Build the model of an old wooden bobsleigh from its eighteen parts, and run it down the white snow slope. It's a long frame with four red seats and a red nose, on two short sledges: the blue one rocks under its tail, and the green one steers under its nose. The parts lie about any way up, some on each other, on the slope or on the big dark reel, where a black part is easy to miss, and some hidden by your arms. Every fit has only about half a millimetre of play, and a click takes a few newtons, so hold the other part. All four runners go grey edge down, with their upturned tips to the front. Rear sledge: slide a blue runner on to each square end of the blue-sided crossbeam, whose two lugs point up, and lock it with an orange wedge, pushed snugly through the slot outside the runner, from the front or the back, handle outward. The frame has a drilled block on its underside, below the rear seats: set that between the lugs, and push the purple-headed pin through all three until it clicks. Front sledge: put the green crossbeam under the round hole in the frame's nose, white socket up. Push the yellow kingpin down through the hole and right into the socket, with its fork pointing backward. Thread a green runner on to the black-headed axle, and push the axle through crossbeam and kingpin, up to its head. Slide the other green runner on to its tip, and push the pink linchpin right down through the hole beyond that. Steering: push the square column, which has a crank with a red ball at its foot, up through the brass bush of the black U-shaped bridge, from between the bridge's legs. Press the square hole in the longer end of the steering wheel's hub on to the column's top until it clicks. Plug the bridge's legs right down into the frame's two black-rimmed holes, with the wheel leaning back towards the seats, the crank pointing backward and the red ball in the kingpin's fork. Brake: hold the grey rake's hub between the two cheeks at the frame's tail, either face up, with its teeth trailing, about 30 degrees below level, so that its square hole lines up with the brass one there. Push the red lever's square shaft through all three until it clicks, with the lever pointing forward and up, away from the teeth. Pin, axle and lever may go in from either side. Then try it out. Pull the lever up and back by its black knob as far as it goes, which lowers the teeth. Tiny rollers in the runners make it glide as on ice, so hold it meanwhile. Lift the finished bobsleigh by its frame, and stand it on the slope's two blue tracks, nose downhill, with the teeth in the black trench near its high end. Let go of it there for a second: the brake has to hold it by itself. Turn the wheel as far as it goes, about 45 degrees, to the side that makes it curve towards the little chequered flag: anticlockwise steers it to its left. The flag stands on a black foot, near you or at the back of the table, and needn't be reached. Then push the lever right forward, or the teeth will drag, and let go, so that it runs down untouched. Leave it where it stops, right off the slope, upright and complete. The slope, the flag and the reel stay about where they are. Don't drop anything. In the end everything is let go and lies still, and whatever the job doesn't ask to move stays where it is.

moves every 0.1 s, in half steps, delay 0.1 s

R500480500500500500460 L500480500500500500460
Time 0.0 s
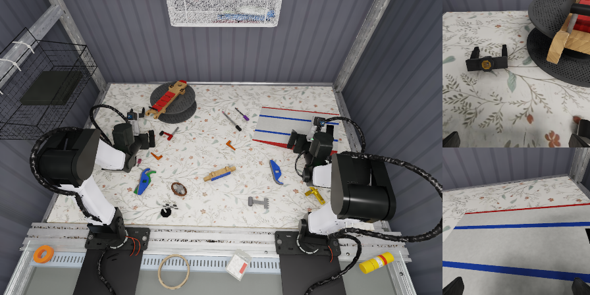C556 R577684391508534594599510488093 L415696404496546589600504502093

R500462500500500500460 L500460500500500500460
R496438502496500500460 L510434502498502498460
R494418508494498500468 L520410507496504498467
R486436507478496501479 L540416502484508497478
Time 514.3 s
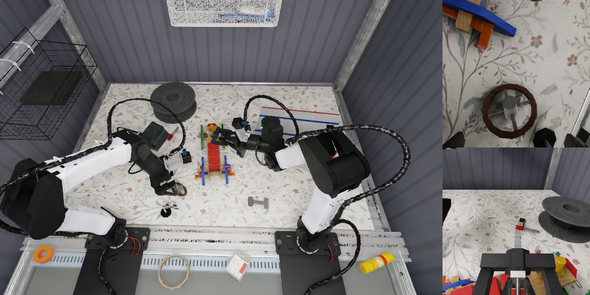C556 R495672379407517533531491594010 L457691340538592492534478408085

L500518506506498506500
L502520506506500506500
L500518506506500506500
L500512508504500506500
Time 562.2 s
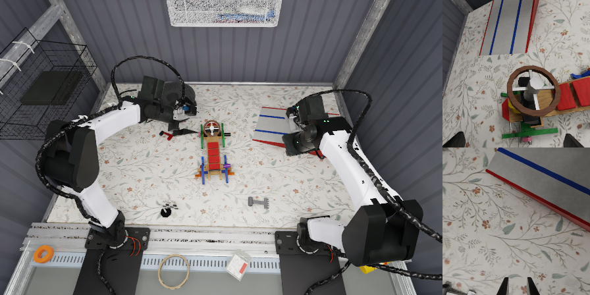C556 R555670364490591541598500522016 L476667393579557522496541409084

L455512524463456514500
L453520524461454514500
L451526522459452514500
L449528524459452514500
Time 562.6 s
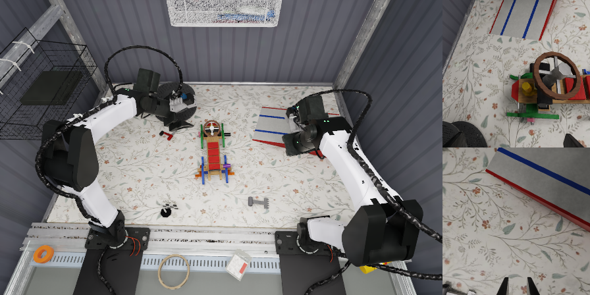C556 R555670364490591541598500522016 L471665397573562528510531405084

L449526522461450514500
L449526520462450512500
L449526516462450512500
L449528516465450514500
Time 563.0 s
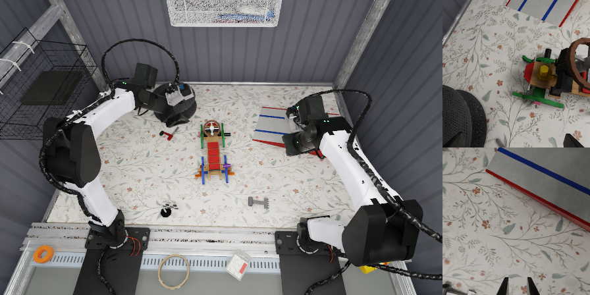C556 R555670364490591541598500522016 L464666403561572534533516407084

L449528514465450514500
L448532510465450514500
L450536508465450514500
L450538506465450516500
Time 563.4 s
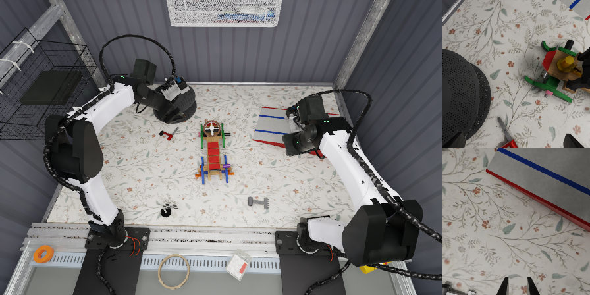C556 R555670364490591541598500522016 L458668407549579536552507415084

L456542504465450518500
L460546500465452518500
L466556496463452520500
L470564491463454522500
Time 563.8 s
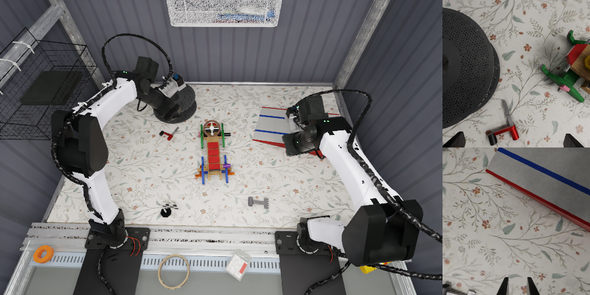C556 R555670364490591541598500522016 L453671409538585535567501426084

L473572489463456526500
L475578487465458528500
L481578485469464525500
L483572483475470523500
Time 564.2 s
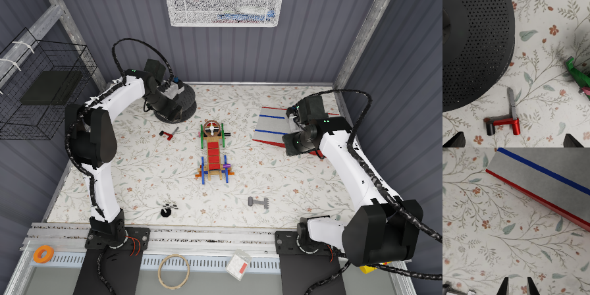C556 R555670364490591541598500522016 L449681411521594527583498444084

L485560485481476519500
L489548486487482515500
L493540488490488510500
L496536490492492510500
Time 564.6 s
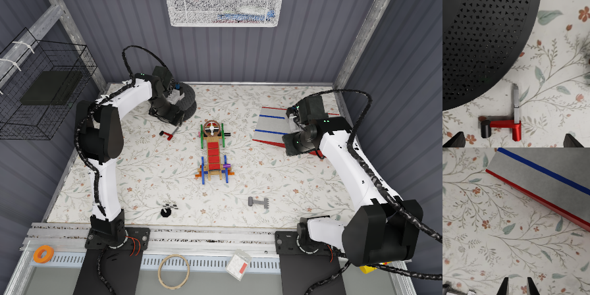C556 R555670364490591541598500522016 L447689411513597522588499453084

L498536490492494508500
L499538488492496508500
L499540488492498506500
L499540486494498506500
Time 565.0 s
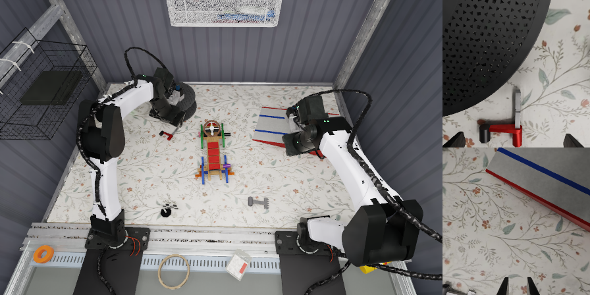C556 R555670364490591541598500522016 L447691411512597521589499455084

L499542484492498506500
L497540482490498508500
L497534482492498508500
L497530480492500506500
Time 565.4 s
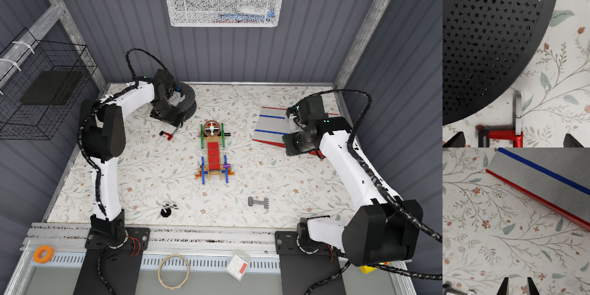C556 R555670364490591541598500522016 L447693412512597522589500455084

L499526480492500506500
L499524478492500506500
L497524478492500506500
L497522482492500506500
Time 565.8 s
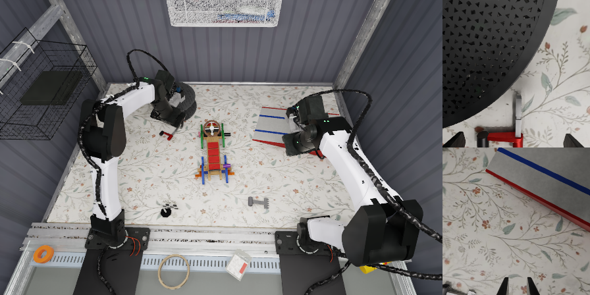C556 R555670364490591541598500522016 L447695411511597521589500455084

L497514488494498504500
L498508494
L498504494
L498504494
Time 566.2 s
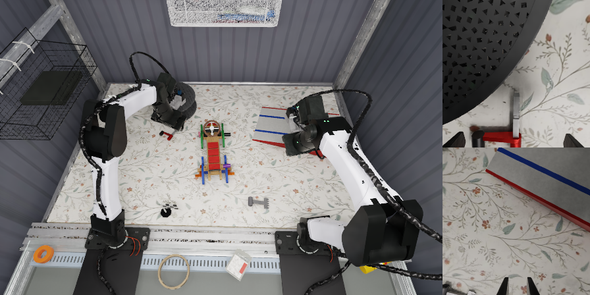C556 R555670364490591541598500522016 L447696410509598520589501455084

L498502494
L500502496
L500502496
hold
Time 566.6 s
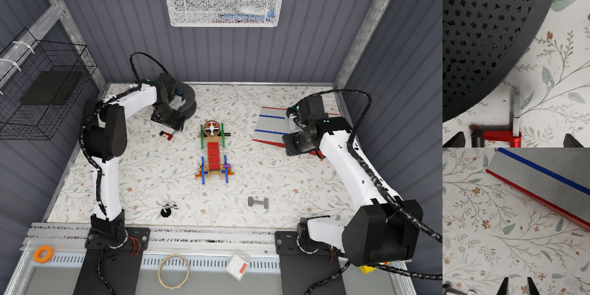C556 R555670364490591541598500522016 L447697410508598519590501455084

hold
hold
hold
L500498502502500500460
L500498502502500500460
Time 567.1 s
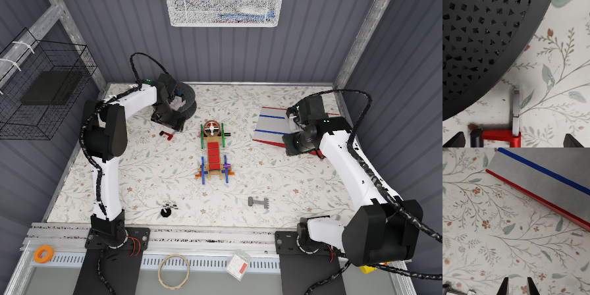C556 R555670364490591541598500522016 L447697409508598518590501455075

L500498502502500500461
L500498502502500500481
L502508504502500500491
L504518508
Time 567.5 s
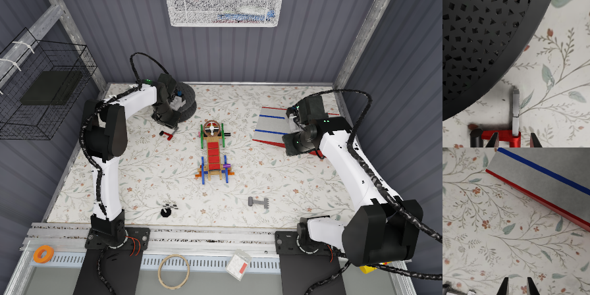C556 R555670364490591541598500522016 L447697409508598518590501455027

L506518508
L504516510
L502518508
L502522510
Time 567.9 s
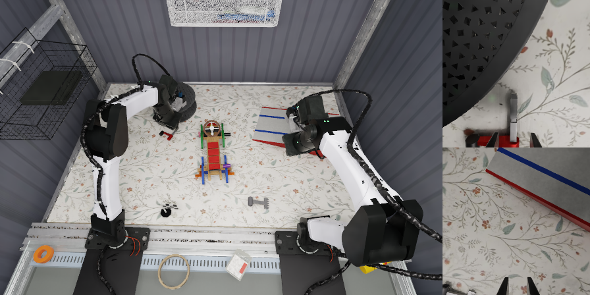C556 R555670364490591541598500522016 L448699409508598518589501455027

L502518508
L502520508
L502520510
L502518510
